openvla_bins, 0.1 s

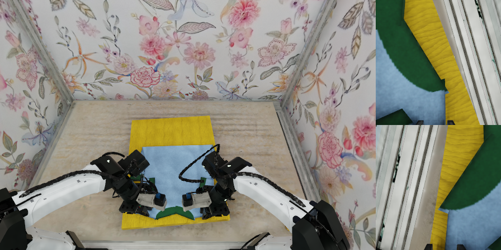R 56 302 761, -40 76 51, -23 -63 74, 19. L -138 293 763, 41 75 53, -28 65 -71, 18. Camera 877, 0 -64 -77

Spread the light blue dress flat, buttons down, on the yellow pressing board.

128 128 128 128 128 127 33 128 128 128 128 128 129 34
